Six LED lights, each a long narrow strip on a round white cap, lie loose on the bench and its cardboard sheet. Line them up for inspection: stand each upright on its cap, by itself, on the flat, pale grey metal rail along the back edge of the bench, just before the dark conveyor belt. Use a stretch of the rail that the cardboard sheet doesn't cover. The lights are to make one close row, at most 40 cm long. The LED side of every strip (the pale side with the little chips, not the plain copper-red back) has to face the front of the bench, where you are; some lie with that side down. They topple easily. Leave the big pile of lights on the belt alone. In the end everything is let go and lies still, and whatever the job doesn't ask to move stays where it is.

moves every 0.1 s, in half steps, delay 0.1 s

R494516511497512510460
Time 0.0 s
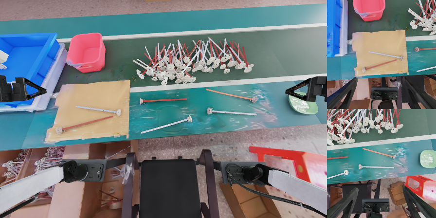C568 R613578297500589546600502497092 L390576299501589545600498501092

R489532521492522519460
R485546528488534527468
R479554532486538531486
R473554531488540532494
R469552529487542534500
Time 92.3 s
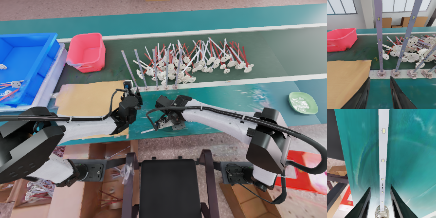C568 R517653289506600502473499596038 L459628334494527596600502506038

L499470493506496497500
L497484496
L499494497
hold
hold
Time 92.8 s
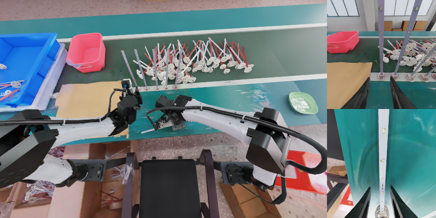C568 R517653289506600502473499596038 L459624333492524597600500508038

hold
R500498500500500500462
R500498500500500500462
R500498500499500502486
R498498499499500502491
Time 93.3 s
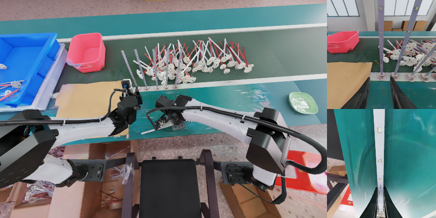C568 R517653289506600502473499596010 L459624333492524597600500508038

R500498500500500500491
R500498500500500500491
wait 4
R498466504504502502491 L480474512486502509500
R499434506506504505491 L461448522473504517500
R494422515514510512491 L455412526477504510500
R482412529523516521491 L458390528484504501500
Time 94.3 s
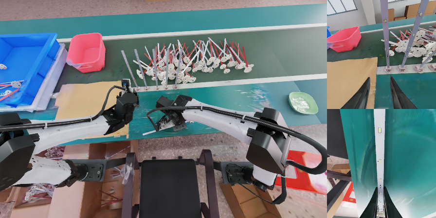C568 R519652287508600500473502596010 L453624332488537592599514507038

R483414532526518523491 L464410517484506501500
R489424533530524525491 L483444516489506499500
R498436533532530526491 L501466519498506495500
R503438533533534527491 L511484517502506496500
R506434535535536528491 L508488515
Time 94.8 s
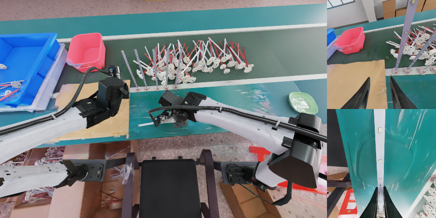C568 R517640294494598519487480597009 L446612333488546588599516505038

R507434538534538529491 L505488516
R509434539533538528491 L505488516
R511438540532538530491 L504488514
R512440538531538532491 L503492511
R515442540531538532491 L502500505
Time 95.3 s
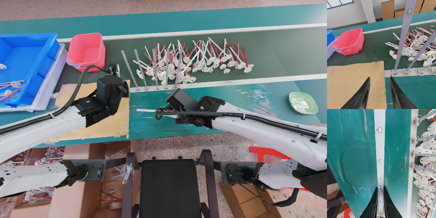C568 R517632300483590539509462592009 L447610334490545589599515504038

R517444541530538534491 L503504504
R518448543530538534491 L501506503
R519450542527538535491 L502506501
R521454542527536535491 L500508500
R522454543526536536491 L500506500
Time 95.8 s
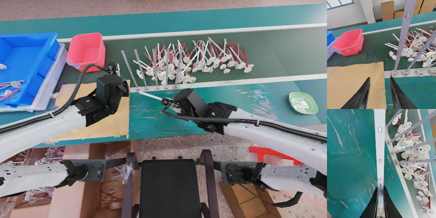C568 R518625310474574562539449577009 L447610335490545589599515504038

R524458544526536536491
R526460545525536538491
R526464545525534538491
R528468546524534540491
R528472546524534540491
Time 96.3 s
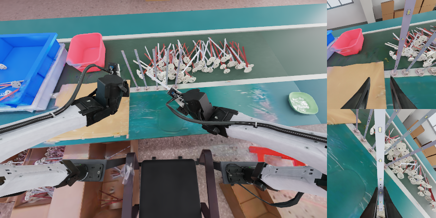C568 R521622319472557577562449560009 L447610335490545589599515504038

R529480547522532539491
R530496545521532538491
R532514546517530536491
R533524545515528535491
R532524546515528535491
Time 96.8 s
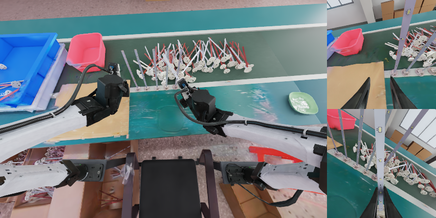C568 R525617330474533591584460538009 L447610335490545589599515504038

R532522546516526538491
R532524546516526538491
R533526545515524540491
R533526545515524540491
R529524547515520540491
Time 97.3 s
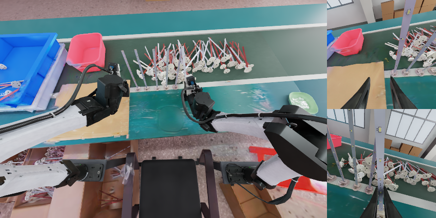C568 R531620341484511598597481518009 L447610335490545589599515504038

R527518552517520541491
R517512558515514532491
R508508558511510526491
R502502548510506519491
R496500538508502515491
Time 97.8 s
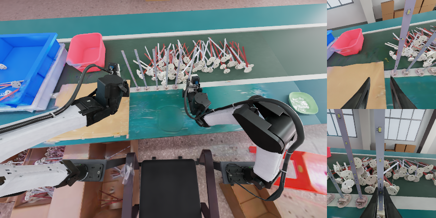C568 R536627350493503600600495508009 L447610335490545589599515504038

R490500531507500513491
R491500527506498510491
R491500525506498510491
R491494518506498510491
R488494514506498510491
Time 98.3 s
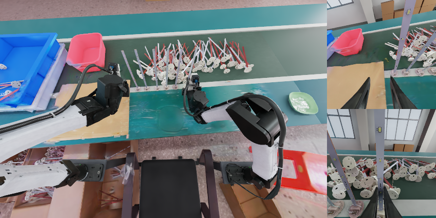C568 R537630354494502600600496506009 L447610335490545589599515504038

R487494511506496510491
R487500511504496509491
R487504511505496507491
R488504510505498507491
R489504508503498506491
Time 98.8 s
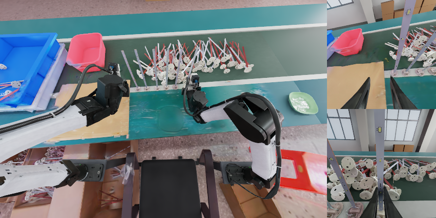C568 R537631355495500600600497505009 L447610335490545589599515504038

R489504508502496505491
R489504508
R489504508
R487504507
R489504503
R491504500
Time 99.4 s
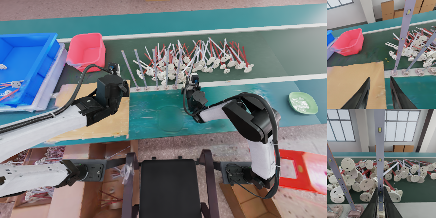C568 R537631356494499600600499506010 L447610335490545589599515504038

R493504501
R493504501
R494504499
R496504500
R496504498
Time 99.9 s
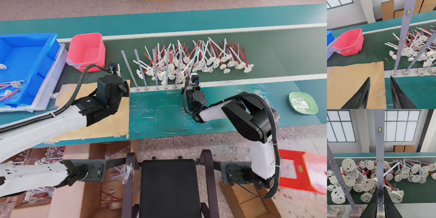C568 R536631356494498600600500506010 L447610335490545589599515504038

R496504498
R496502498
R496504498
hold
R498502499498500499530
R498502499498500499530
R502500501500502500520
R506486501
R506484501
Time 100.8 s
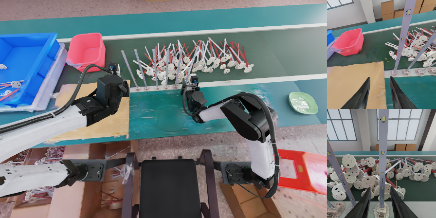C568 R536633356492501600600500508038 L447610335490545589599515504038

R506486501
R507486479
R505488455
R507494438
R504490437
R503474447
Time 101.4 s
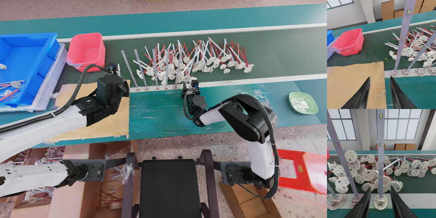C568 R536637349492502600600499508038 L447610335490545589599515504038

R504464466
R506466471
R506470471
R505472469
R502472470
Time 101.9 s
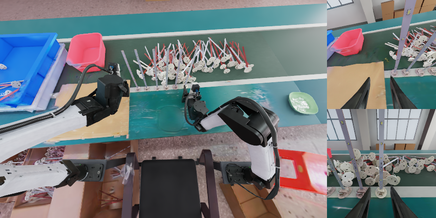C568 R537636344492501600600500508038 L447610335490545589599515504038

R503470472
R505470473
R505470473
R504472480
R501472485
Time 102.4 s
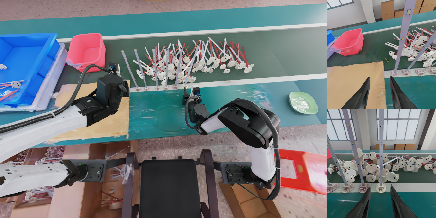C568 R537636340493501600600499507038 L447610335490545589599515504038

R501472489
R501472489
R501472489
R501472489
R502476492
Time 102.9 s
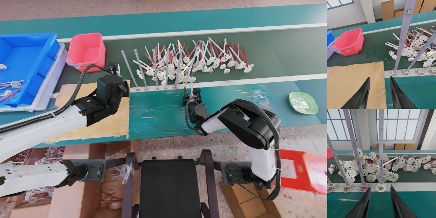C568 R537634339493500600600500507038 L447610335490545589599515504038

R502486496
R501498498
hold
hold
hold
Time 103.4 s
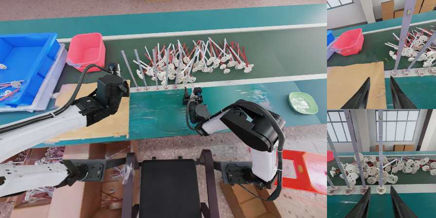C568 R537632339494499600600501506038 L447610335490545589599515504038

hold
hold
hold
hold
hold
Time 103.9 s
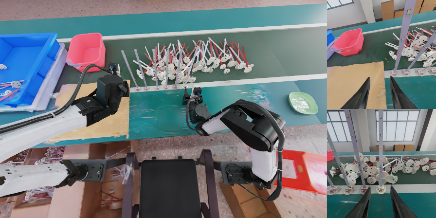C568 R537632339494499600600500506038 L447610335490545589599515504038

hold
hold
hold
hold
hold
